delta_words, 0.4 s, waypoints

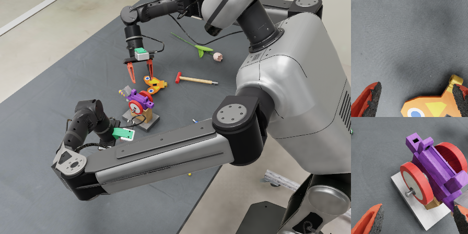R -124 832 946, 19 70 -69, -93 -10 -36, 59. L -207 933 723, 18 96 22, -15 25 -96, 60. Camera 983, 0 74 67, 100 0 0

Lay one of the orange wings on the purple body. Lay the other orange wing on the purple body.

R right 2 down 3 away 2 tipaway 1 ccw 1 open 1 L left 42 up 12 near 39 tipnear 14 cw 20 tipleft 10 close 1
